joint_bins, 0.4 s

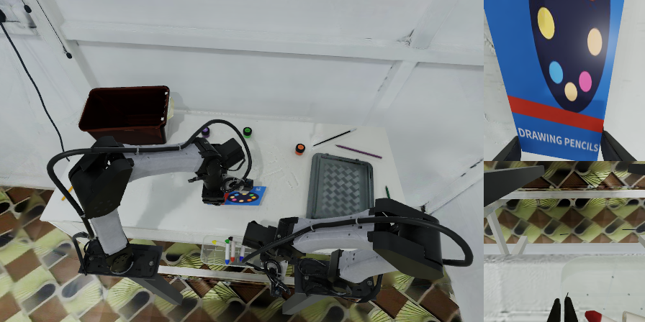R joints 77 79 30 -39 8 -102, 63 -138 -6, 13 0 -99, 2 100 0, 2. L joints -49 103 69 -50 0 39, 225 56 50, 6 -7 -100, -100 -4 -6, 63. Camera -168 -43 850, 55 3 -84, 8 -100 1

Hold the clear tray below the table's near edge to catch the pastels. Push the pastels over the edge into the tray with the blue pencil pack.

128 128 128 128 128 128 0 150 157 168 117 127 149 157
